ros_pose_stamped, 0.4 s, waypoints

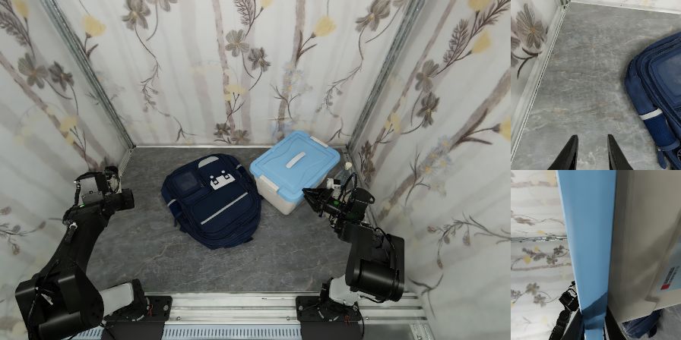R 340 -253 174, 60 79 -9, -8 -6 -100, 18. L 327 401 162, 69 13 -72, 19 -98 1, 30. Camera -134 -64 880, 63 -1 -77, 0 -100 1
right_pose: {position: {x: 0.3404, y: -0.2526, z: 0.1736}, orientation: {x: -0.698, y: 0.246, z: -0.208, w: 0.640}}
right_gripper: {position: 0.0176}
left_pose: {position: {x: 0.3273, y: 0.4006, z: 0.1622}, orientation: {x: -0.922, y: -0.089, z: -0.375, w: 0.033}}
left_gripper: {position: 0.0299}

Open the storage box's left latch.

right_pose: {position: {x: 0.3418, y: -0.2541, z: 0.1744}, orientation: {x: -0.697, y: 0.247, z: -0.212, w: 0.639}}
right_gripper: {position: 0.0399}
left_pose: {position: {x: 0.3275, y: 0.4006, z: 0.1625}, orientation: {x: -0.922, y: -0.089, z: -0.375, w: 0.033}}
left_gripper: {position: 0.0300}
